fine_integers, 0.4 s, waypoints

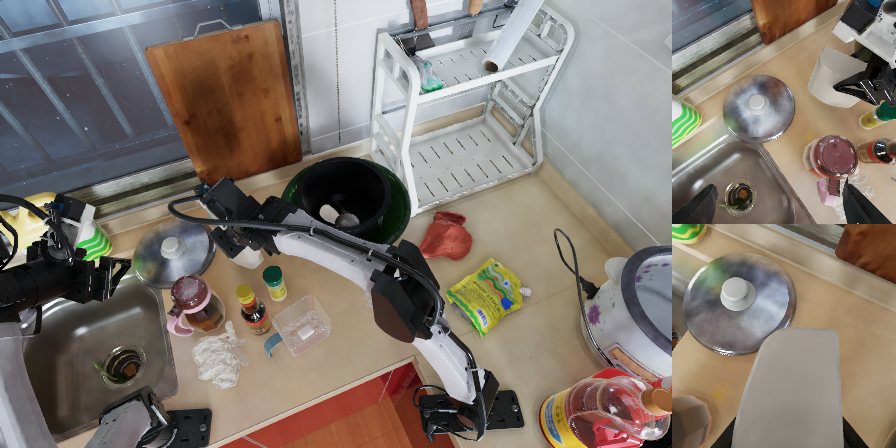R 356 166 159, 47 46 -75, 73 -69 3, 50. L 218 325 310, 67 -21 -71, -31 -95 -2, 77. Camera -112 -47 875, 55 -2 -83, -5 -100 -1
35623,16641,15899,-24989,-10963,-9555,4959,21822,32515,31009,27762,-4528,11487,7746

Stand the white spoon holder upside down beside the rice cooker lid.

35451,16418,10206,-25438,-10861,-8669,4379,21780,32348,30489,27629,-4504,11405,7762
